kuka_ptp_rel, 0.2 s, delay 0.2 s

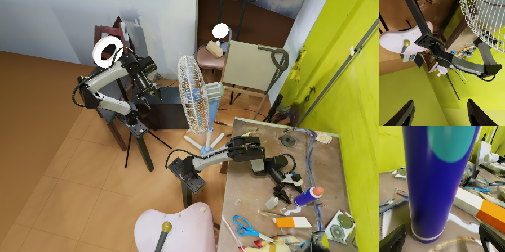R joints -44 140 69 56 57 3, 282 -691 37, -19 -97 -14, -97 16 17, 93. L joints -14 53 63 -90 53 -69, 85 71 262, -10 -80 -60, 79 -43 44, 69. Camera -278 -524 1127, 38 37 -85, 70 -71 0

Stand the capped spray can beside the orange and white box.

R: PTP_REL {A1 0.58, A2 -0.37, A3 -0.50, A4 -0.12, A5 0.86, A6 -0.05}
R: GRIP(93.2)
L: GRIP(69.9)
